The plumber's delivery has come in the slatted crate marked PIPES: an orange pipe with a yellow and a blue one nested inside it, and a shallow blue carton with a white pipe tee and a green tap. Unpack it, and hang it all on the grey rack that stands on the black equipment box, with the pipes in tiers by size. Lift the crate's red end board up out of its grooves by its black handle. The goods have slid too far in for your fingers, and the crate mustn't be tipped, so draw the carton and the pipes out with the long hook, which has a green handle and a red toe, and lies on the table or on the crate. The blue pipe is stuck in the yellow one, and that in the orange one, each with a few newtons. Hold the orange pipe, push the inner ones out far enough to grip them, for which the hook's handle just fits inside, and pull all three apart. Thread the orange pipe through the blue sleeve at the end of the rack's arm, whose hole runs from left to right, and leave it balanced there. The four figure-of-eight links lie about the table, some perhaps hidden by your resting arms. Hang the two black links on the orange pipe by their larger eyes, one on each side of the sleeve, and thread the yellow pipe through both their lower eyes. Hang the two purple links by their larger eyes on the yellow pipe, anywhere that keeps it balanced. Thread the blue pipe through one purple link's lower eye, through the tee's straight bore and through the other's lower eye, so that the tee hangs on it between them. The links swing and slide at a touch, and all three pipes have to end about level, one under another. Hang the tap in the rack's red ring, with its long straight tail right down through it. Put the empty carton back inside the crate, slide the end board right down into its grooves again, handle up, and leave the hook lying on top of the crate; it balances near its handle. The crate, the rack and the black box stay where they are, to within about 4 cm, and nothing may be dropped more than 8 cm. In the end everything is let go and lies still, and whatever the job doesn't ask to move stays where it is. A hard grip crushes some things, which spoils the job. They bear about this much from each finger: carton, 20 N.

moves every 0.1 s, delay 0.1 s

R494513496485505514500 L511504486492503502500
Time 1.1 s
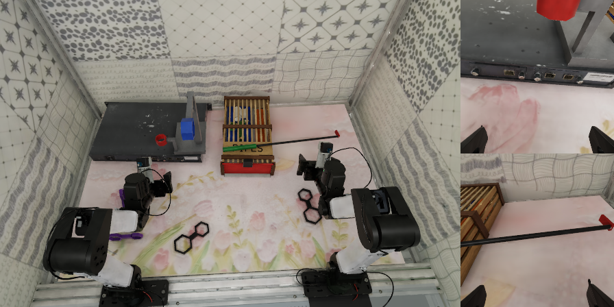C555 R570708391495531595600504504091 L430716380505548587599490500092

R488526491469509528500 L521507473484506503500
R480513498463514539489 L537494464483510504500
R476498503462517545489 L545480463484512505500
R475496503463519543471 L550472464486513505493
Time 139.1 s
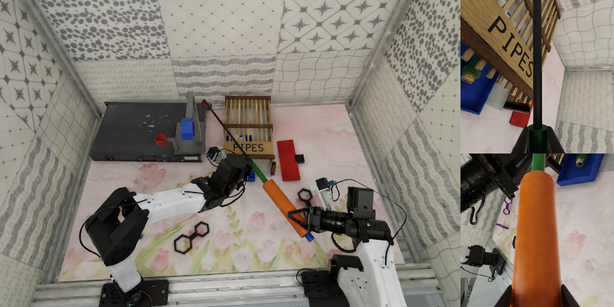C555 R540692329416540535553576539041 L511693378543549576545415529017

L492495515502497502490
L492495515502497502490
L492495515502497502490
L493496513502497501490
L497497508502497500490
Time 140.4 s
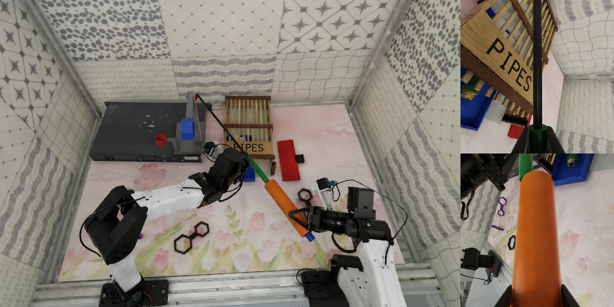C555 R542693330418543537556575536041 L508692383539548579546416528017

R498497499 L501502499
R498497499 L501501499
R498498499 L501501498
L501502498
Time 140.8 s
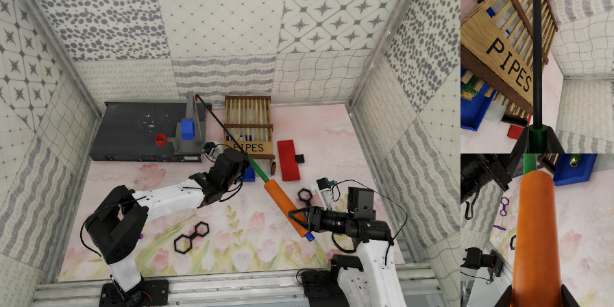C555 R541693329417542537554576536041 L508692383540548579545415528017

L500502499
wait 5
L500501497
L502500494
L502500493
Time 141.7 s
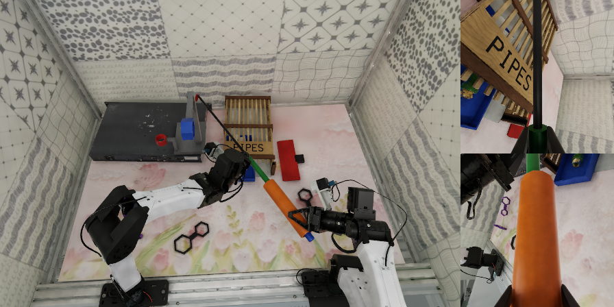C555 R541692329417542536554576537041 L509692382540547579545415528017

L500499496
L497498501
L494497505
L495497504
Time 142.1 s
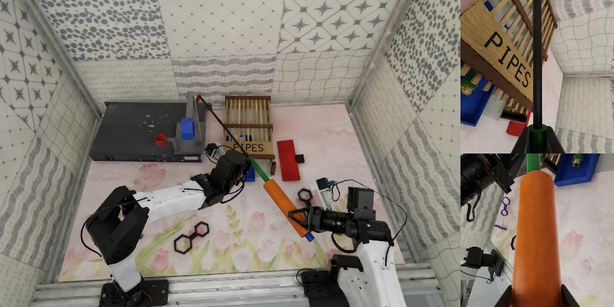C555 R541692329417542537554576537041 L510692381540547578545415528017

L496497503
L497497502
L498497501
L498497501
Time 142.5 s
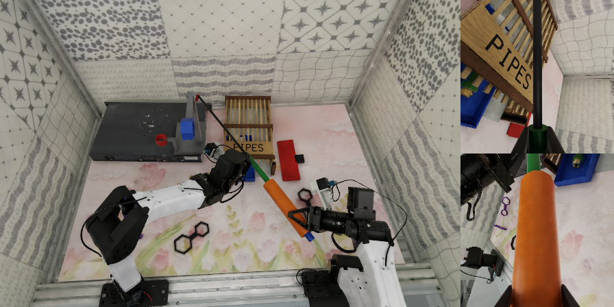C555 R541692329417542537554576537041 L509692382540548579545415528017

L499497500
L500496500
L501495499
L501494500
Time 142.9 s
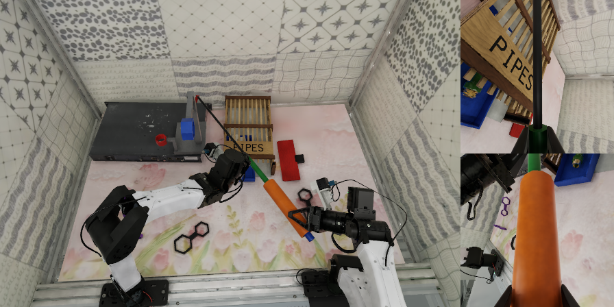C555 R541692329417542537554575537041 L508693382539549578546416529017

L501493500
L501493500
L500494500
L500496500
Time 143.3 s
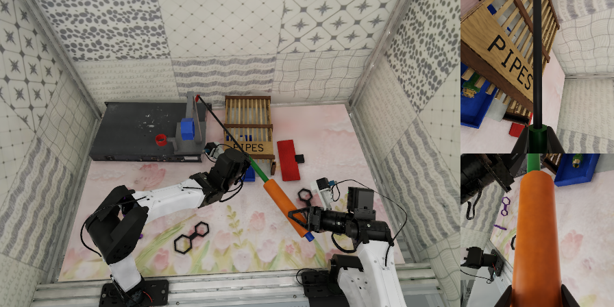C555 R541692329417542537554575537041 L509692382540549578546416529017

L500496500
L500496500
L500497500
L500498500
hold
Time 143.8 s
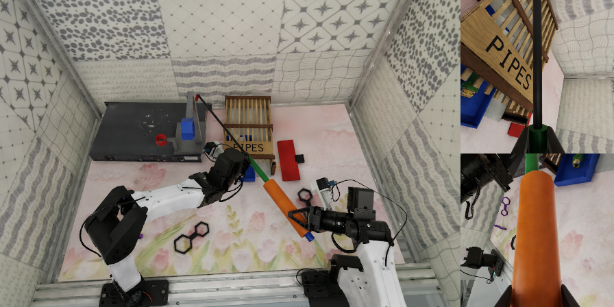C555 R541692329417542537554575537041 L509691382540548578546416529017

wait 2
L500501501
L500502502
L500502502
L500502502
L500502502
L500502502
L500502502
L500502502
L501502501
L501502501
L501503500
L501503500
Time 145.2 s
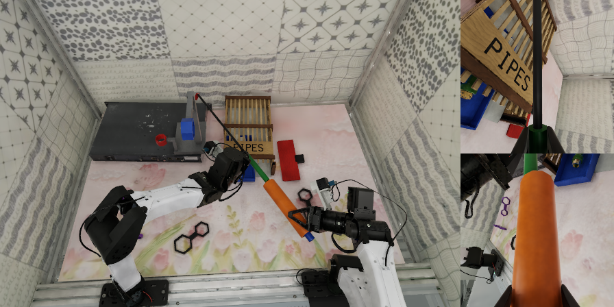C555 R541692329417542537554576537041 L508691383540547578545415528017

L500504500
L500504500
L500504500
L500504500
L500504500
L500504500
L500504500
L500503500
hold
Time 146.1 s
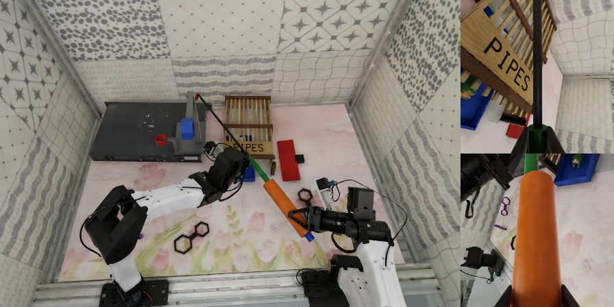C555 R541692329417542537554576537041 L509691383540548578545415528017

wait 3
L499502500
L498502502
L498503501
L499502501
L500502500
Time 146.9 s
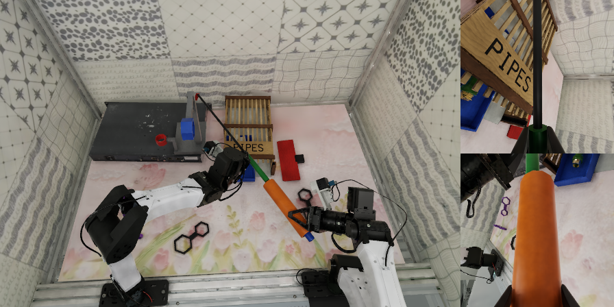C555 R541692329417542537554576537041 L508691383540548578545415528017

L500502499
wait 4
L500502499
L499503499
L499504499
L499504499
L499504499
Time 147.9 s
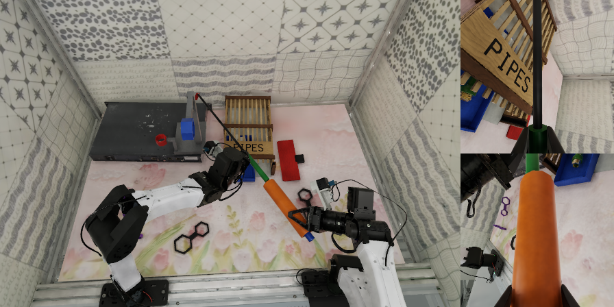C555 R541692329417542537554575537041 L508691383540547578545415528017

L499503499
L499503500
L499503500
hold
hold
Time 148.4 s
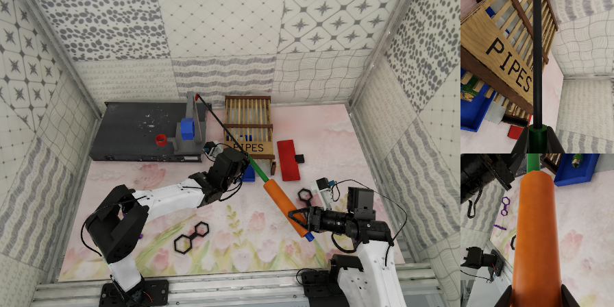C555 R541692329417542537554575537041 L508692383540548578545415528017

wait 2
L500500499
L501500497
L502500494
L504499492
L504498490
L506497487
